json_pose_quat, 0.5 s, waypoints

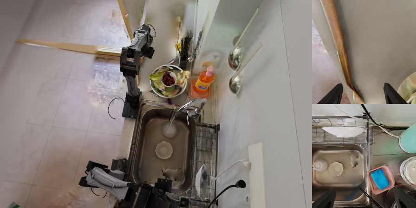R 273 -273 527, 47 0 -88, 0 -100 0, 92. L 33 569 306, 7 10 -99, 97 -23 5, 66. Camera 203 -189 1428, -5 35 -94, 99 14 0
{"right": {"position": [0.273, -0.273, 0.527], "rotation": [0.001, -0.970, 0.000, -0.244], "gripper": 0.092}, "left": {"position": [0.033, 0.569, 0.306], "rotation": [0.017, -0.781, -0.621, -0.060], "gripper": 0.066}}

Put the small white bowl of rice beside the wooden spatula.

{"left": {"position": [0.126, 0.448, 0.350], "rotation": [-0.058, -0.846, -0.496, -0.186], "gripper": 0.060}}
